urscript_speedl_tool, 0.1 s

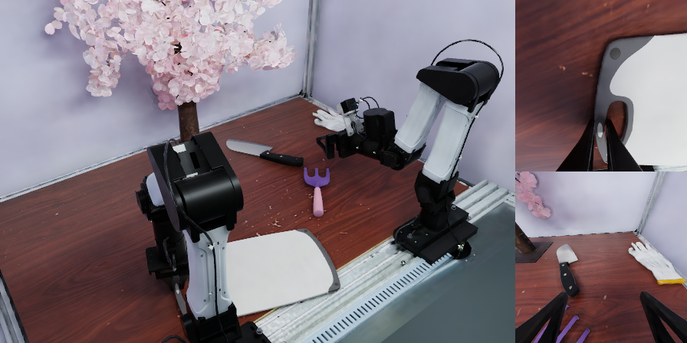R 214 684 1124, -52 28 81, 84 1 54, 95. L -170 773 670, 0 100 -1, 96 0 28, 16. Camera 788, 0 58 81, 100 0 0

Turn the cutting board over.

speedl(in_tool([0.058, -0.192, -0.108, 0.88, 0.13, 0.79]), a=5) # right
rq_move(25) # right
speedl(in_tool([0.033, -0.055, -0.145, 0.00, -0.02, 0.04]), a=5) # left
rq_move(255) # left
